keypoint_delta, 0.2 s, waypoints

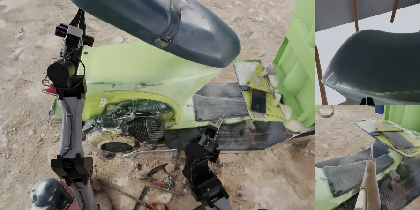R 222 702 369, 52 16 84, 85 -7 -51, 27. L -197 338 561, 34 -79 51, 91 41 2, 0. Camera 965, 2 82 58, 100 -3 0

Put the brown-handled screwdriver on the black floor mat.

R509524521512505493501510497 L507501500509505499509504500
